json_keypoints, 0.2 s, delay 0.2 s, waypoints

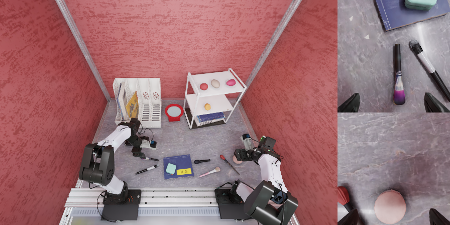R 218 -399 83, 47 1 -88, 7 -100 3, 82. L 233 189 80, -14 -43 -89, -98 21 5, 76. Camera -110 58 884, 63 -1 -78, -1 -100 0
{"right": {"points": [161.2, -399.7, 189.1, 213.9, -348.0, 81.7, 221.2, -449.7, 84.8]}, "left": {"points": [249.3, 241.0, 186.8, 185.9, 199.4, 82.0, 280.2, 179.4, 77.3]}}

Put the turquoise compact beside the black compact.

{"right": {"points": [148.7, -401.2, 180.2, 187.0, -344.8, 69.2, 200.5, -445.6, 69.2]}, "left": {"points": [182.9, 128.6, 200.1, 125.6, 90.8, 90.7, 219.1, 71.0, 90.3]}}
